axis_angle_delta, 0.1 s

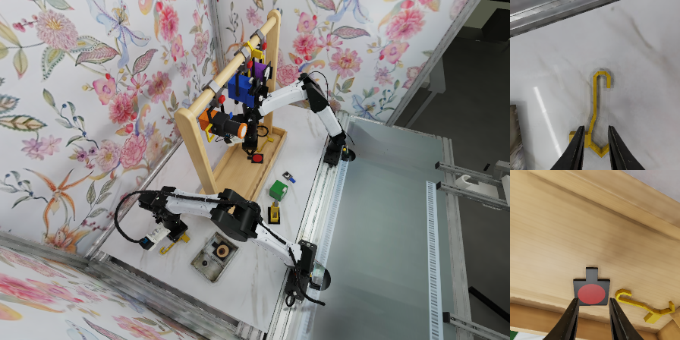R 373 -94 72, 4 -2 -100, 34 -94 3, 34. L 489 392 45, 9 32 -94, 96 -28 -1, 28. Camera 92 508 883, 22 -52 -83, -92 -38 -1

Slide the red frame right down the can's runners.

right position: -0.6 -0.3 -1.4; rotation: 0.01 0.95 -0.31 3.2; gripper: 3.4
left rotation: -0.17 -0.97 0.16 0.1; gripper: 2.7
